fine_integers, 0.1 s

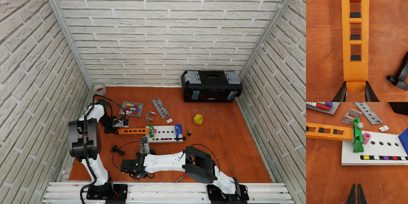R 208 97 59, 81 -16 -56, -3 -97 22, 3. L 319 294 58, -1 -34 -94, -100 -2 2, 26. Camera -118 80 895, 62 0 -78, 0 -100 1
20812,9654,5939,26029,1049,13392,293,31895,29444,5777,20506,-19981,3426,2575

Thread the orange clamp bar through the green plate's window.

20813,9654,5955,26028,1065,13401,240,32257,29637,6352,20771,-20166,3596,0
